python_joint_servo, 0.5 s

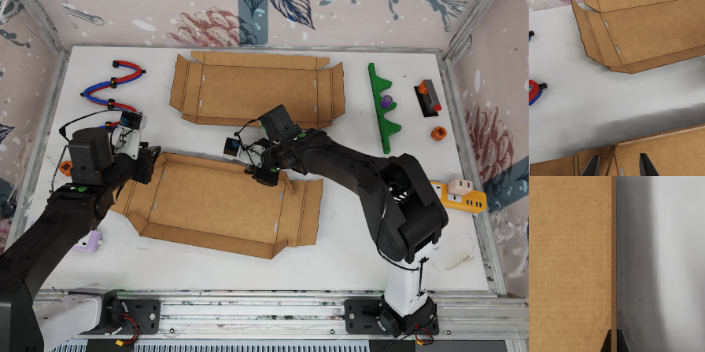R joints 35 118 77 -22 -23 -40, 342 15 29, 10 56 -82, 99 -17 0, 2. L joints -3 74 35 1 15 8, 355 237 119, 74 -30 -60, -34 -94 4, 29. Camera -12 -4 847, 38 -2 -92, 0 -100 2
right.servo_j([0.619, 2.065, 1.344, -0.379, -0.408, -0.706])
right.gripper.move(0.002)
left.servo_j([-0.056, 1.289, 0.609, 0.022, 0.254, 0.142])
left.gripper.move(0.029)

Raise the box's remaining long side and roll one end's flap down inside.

right.servo_j([0.610, 2.066, 1.348, -0.381, -0.414, -0.708])
right.gripper.move(0.000)
left.servo_j([-0.009, 1.192, 0.659, -0.258, 0.214, -0.142])
left.gripper.move(0.036)
